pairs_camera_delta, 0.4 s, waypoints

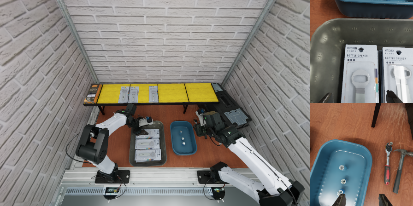R 264 144 771, -17 1 99, 96 -20 17, 42. L -59 183 868, 64 46 61, 5 77 -63, 59. Camera 886, 1 -63 -78

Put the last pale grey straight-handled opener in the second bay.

R: position x=+0 y=+0 z=+0 rotation rx=+0.1 ry=+0.0 rz=+0.1 grip=+1 | L: position x=+2 y=+6 z=+11 rotation rx=-0.4 ry=+1.0 rz=-0.1 grip=-1
